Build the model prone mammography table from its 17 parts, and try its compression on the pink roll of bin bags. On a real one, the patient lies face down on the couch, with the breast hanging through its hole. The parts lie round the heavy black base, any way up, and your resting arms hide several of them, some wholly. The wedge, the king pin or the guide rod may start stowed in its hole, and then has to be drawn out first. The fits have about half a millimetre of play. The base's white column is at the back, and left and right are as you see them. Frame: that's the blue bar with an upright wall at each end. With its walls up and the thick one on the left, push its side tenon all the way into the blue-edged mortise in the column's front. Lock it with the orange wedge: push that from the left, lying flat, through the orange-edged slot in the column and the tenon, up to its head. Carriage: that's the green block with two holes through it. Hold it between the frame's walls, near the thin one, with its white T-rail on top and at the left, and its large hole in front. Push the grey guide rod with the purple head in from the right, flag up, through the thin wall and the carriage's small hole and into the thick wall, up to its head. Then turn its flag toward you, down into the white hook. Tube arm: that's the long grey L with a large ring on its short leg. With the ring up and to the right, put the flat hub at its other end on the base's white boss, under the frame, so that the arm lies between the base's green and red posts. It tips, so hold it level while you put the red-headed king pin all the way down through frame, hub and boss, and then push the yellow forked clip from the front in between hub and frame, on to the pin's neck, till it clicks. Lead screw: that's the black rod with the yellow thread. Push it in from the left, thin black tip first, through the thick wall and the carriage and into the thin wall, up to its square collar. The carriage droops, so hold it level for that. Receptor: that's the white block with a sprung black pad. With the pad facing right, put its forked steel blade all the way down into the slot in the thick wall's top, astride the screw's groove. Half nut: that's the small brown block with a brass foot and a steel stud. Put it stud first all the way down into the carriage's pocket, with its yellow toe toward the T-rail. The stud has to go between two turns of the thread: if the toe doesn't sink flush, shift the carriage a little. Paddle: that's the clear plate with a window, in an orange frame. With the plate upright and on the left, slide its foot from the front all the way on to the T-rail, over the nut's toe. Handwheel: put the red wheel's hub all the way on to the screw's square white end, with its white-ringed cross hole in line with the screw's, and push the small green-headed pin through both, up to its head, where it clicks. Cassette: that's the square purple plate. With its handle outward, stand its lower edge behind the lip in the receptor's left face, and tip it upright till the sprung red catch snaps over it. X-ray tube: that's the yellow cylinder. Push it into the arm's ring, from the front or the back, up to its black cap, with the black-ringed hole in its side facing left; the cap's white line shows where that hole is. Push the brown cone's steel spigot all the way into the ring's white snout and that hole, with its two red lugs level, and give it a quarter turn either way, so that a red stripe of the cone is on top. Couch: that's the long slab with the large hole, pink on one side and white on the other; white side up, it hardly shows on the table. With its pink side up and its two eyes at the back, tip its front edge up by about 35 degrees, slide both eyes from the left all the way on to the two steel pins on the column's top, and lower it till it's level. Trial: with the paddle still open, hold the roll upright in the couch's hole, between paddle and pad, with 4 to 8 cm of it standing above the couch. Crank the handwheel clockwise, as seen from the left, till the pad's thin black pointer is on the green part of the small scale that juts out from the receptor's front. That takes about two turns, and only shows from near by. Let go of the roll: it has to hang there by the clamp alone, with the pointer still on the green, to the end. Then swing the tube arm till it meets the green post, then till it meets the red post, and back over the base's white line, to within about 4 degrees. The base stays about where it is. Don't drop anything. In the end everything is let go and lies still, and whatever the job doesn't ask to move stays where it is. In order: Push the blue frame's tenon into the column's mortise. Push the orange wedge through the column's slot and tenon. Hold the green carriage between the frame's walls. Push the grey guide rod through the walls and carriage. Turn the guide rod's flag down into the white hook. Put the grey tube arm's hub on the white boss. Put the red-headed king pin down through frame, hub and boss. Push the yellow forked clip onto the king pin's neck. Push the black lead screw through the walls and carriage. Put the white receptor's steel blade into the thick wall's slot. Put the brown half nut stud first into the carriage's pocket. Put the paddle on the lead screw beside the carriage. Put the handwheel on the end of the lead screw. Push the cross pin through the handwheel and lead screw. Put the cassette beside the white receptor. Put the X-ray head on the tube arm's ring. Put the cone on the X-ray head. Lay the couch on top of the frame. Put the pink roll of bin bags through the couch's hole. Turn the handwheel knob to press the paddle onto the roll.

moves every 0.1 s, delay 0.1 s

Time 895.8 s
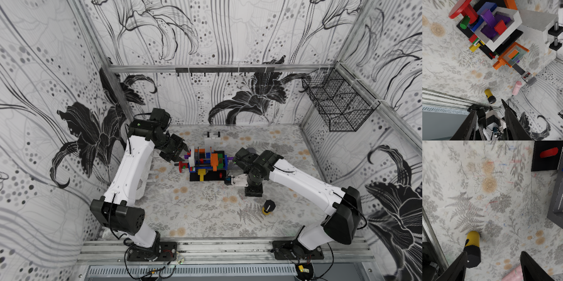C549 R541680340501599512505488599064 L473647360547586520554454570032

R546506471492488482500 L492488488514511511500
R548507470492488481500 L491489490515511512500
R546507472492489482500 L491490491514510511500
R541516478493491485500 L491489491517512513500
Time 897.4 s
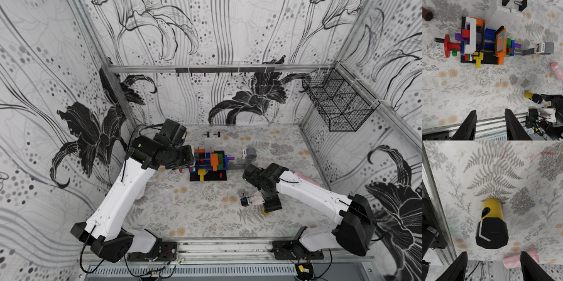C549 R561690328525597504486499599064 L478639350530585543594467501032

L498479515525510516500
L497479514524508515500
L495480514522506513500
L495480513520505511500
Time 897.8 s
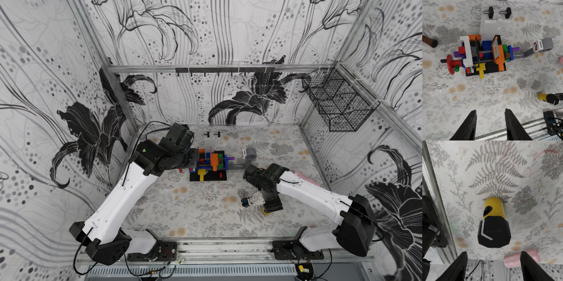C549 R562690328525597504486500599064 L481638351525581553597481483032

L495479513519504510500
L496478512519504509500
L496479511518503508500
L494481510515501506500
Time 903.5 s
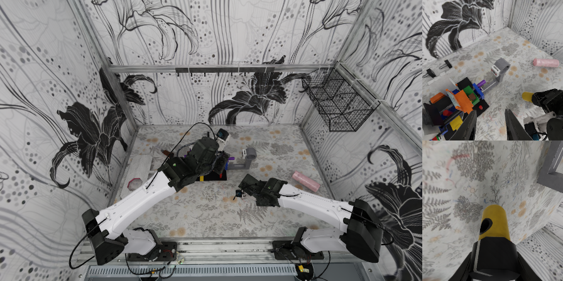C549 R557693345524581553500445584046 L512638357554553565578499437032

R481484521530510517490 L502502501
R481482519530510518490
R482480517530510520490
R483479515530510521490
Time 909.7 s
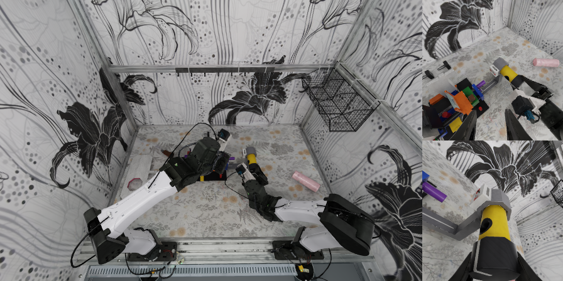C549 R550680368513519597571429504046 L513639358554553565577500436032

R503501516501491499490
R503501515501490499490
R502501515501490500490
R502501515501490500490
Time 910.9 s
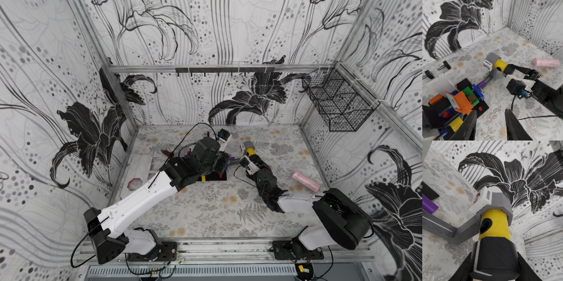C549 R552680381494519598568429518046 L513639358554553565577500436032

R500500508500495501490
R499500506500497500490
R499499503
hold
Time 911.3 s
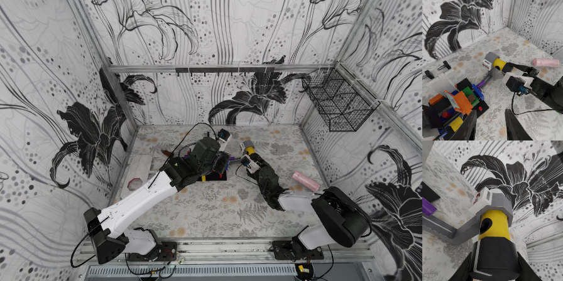C549 R552680383491519598568429520046 L513639358554553565577500436032

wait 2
R497500502500501501490
R495500505500503501490
R494500506500505501490
R496501504500505501490
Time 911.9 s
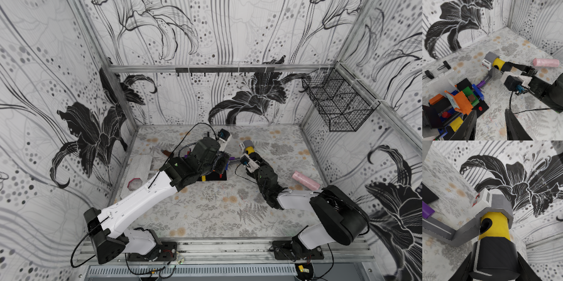C549 R551680384491519598567429520046 L513639358554553565577500436032

R499501503500505502490
R500501503499503502490
R500501502499503502490
hold
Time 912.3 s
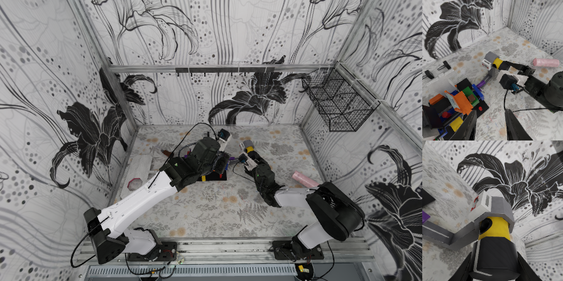C549 R550680386494519598568429518046 L513639358554553565577500436032

R501501499
R501501499
R501501499
R501501499
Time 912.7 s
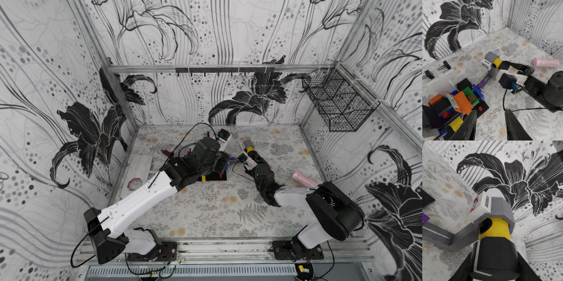C549 R550680386495519598568429517046 L513639358554553565577500436032

R502501499
R502501499
hold
hold
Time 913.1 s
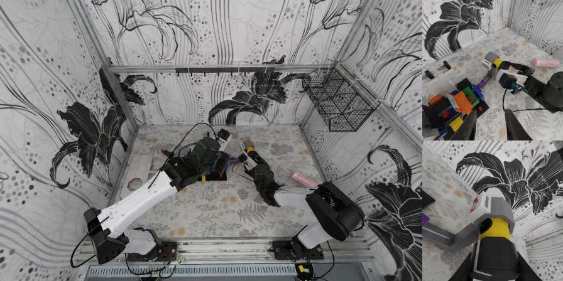C549 R550680386495519598569430517046 L513639358554553565577500436032

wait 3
R501500500
R499500500
R499500500500500500518
R499500500500500500518
R499500501500499500516
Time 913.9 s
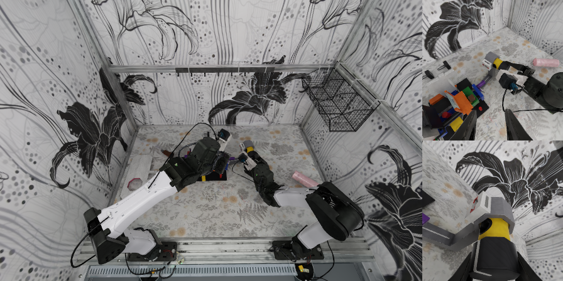C549 R550680386496519598569430516046 L513639358554553565577500436032

R497500500
R495500500500497501500
R494501500500497501500
R495500500500497501500
R495500500500497501500
R496500500
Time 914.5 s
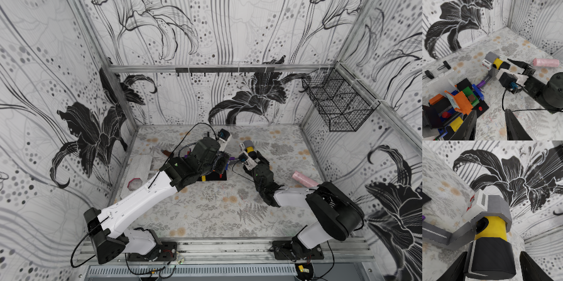C549 R551680386498519598570430515063 L513639358554553565577500436032

R497500500
hold
hold
hold
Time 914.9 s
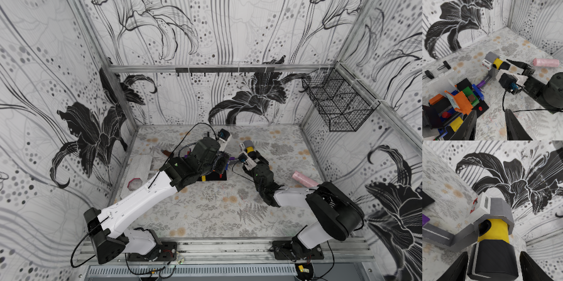C549 R550680386496519598570430516063 L513639358554553565577500436032

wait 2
R501499488
R501496477
R501496476
R505499475497499494500
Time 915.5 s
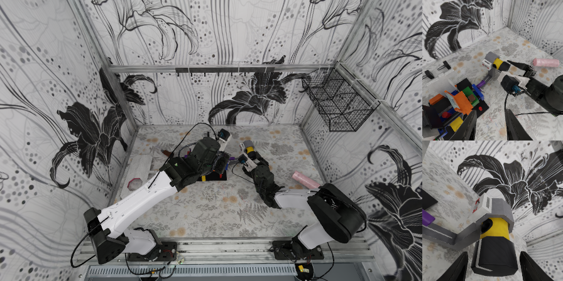C549 R549679383494518598570431517063 L513639358554553565577500436032

R510506477494498489500
R511512479493498487500
R511515483491496482500
R510519487489495479500
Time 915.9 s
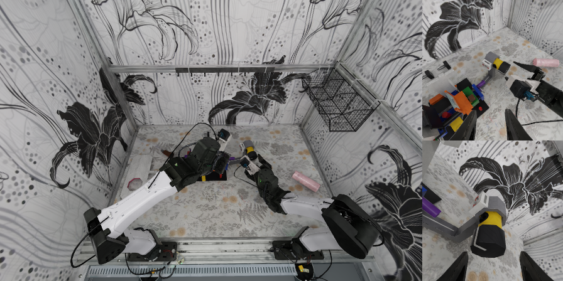C549 R551676378493519598567428519063 L513639358554553565577500436032

R509519490490495481500
R506516495492496485463
R505513501494497488463
R503510504495497490481
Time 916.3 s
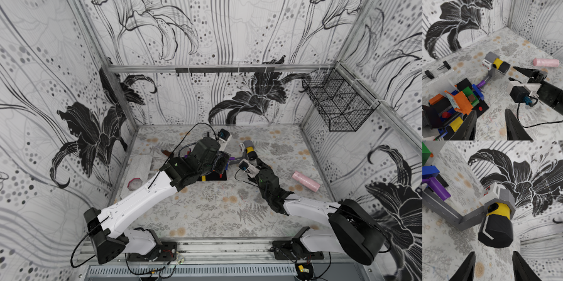C549 R552679376492526596557422526046 L513639358554553565577500436032

R501507507496497491500
R500505508496497492500
R500504506496498493500
R500504503497498494474
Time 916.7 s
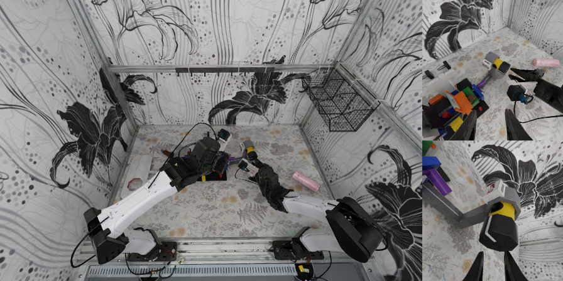C549 R552681378492529595552420529026 L513639358554553565577500436032

R500505501497499495474
R501505500498499496491
R502504500498499496500
R502503500498499496500
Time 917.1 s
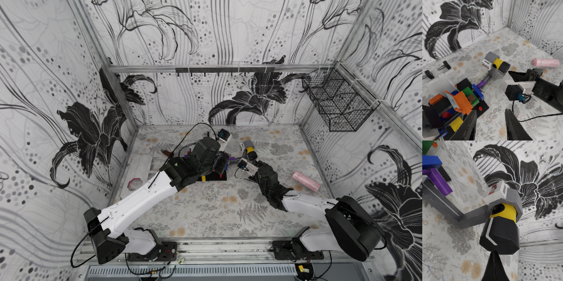C549 R552681379491531595551419531000 L513639358554553565577500436032

R502503500498500496500
R502502499499500497500
R501501500
hold
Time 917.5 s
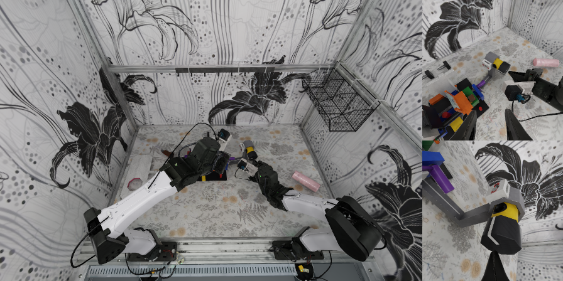C549 R552682379491532594548419532000 L513639358554553565577500436032

hold
R501500503
R500500507
R499499510
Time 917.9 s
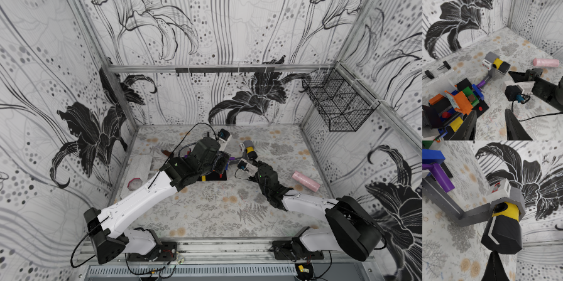C549 R552682379492532594547418532000 L513639358554553565577500436032

R498499511
R496498511
R496497511
R495496511
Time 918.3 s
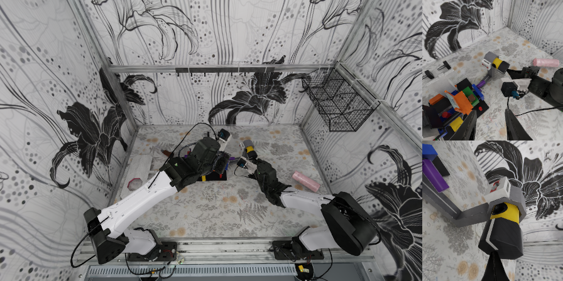C549 R552683382494533594547418532000 L513639358554553565577500436032

R494495511
R495496508
R494496508
R494496509
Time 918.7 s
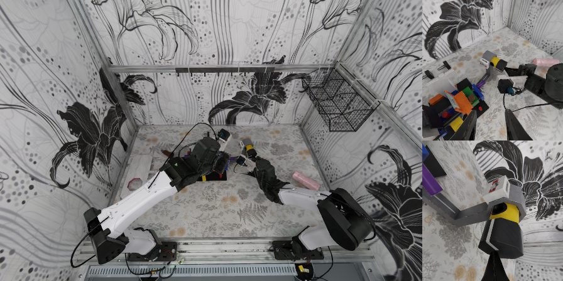C549 R552683385494534594547418532000 L513639358554553565577500436032

R494495509502498502500
R494494509502498502500
R494491508503499503500
R494491507503499503500
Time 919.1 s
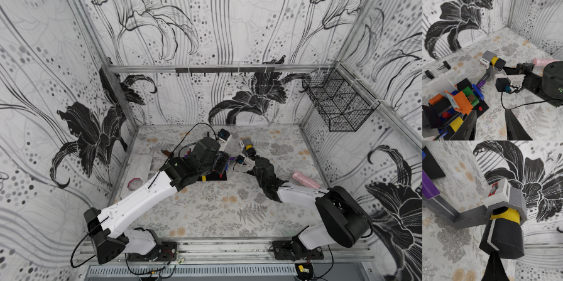C549 R551682387494534594547418533000 L513639358554553565577500436032

R496493505503499503500
R497495503502499503500
R497496502502499502500
R497496502502499502500
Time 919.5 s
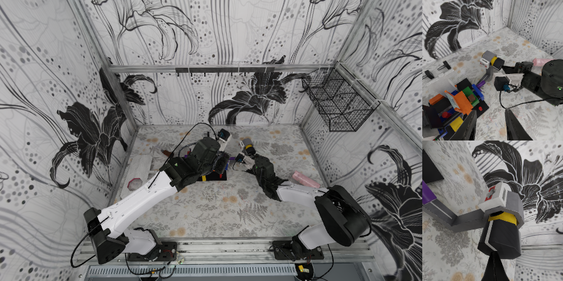C549 R551682388493533594547418532000 L513639358554553565577500436032

R497496502502499502500
R497496502502499502500
R498496502
R499497501
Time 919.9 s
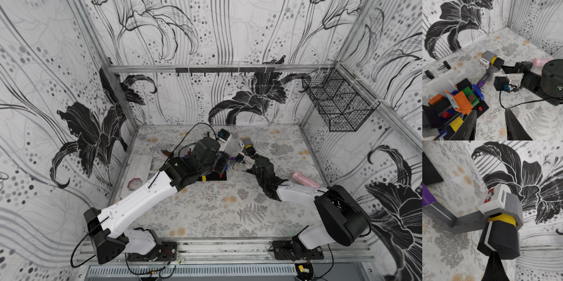C549 R550681388493533594547418532000 L513639358554553565577500436032

hold
hold
hold
hold
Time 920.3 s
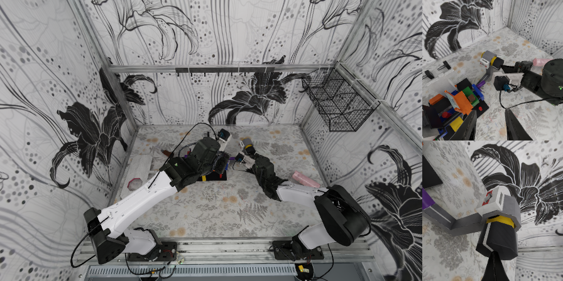C549 R550681388492531595548418531000 L513639358554553565577500436032

hold
R500500502
R498500505
R498500507
R498500507
R498501507
R498501507
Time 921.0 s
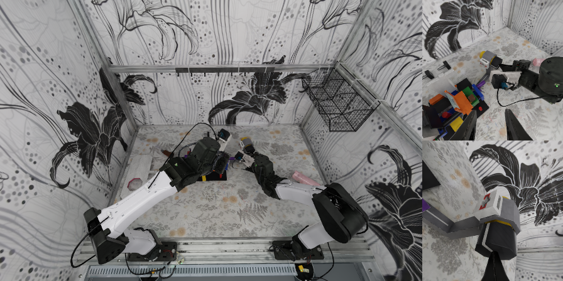C549 R550680390492531595548418531000 L513639358554553565577500436032

R498500506500500500500
R497498505501499501500
R498498504
R498498504
R498498504
R498498504
R498498504
R498498504
R498498504
R498498504
R498498504
R498498504
R497498504
R498498504
R498498504
R499497492 L495502513495494500500
R501495479500500500500 L490503526490488500500
